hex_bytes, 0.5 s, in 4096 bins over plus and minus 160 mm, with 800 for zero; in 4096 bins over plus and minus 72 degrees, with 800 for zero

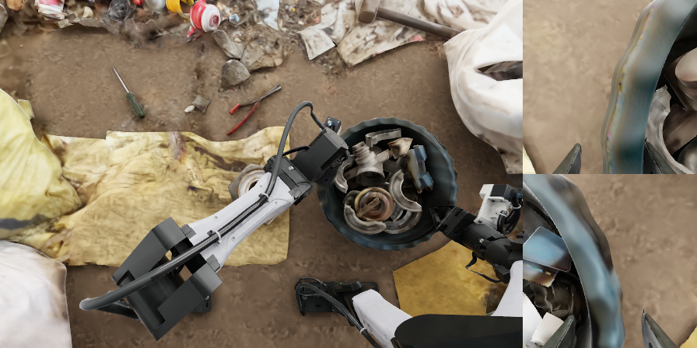R 445 603 56, -1 84 55, 89 26 -38, 53. L 171 622 191, 50 78 38, 82 -28 -49, 49. Camera 710, 2 97 25, 100 -2 0

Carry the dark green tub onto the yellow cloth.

8017F87FB80080080068C8048027FB7FA7FB803742
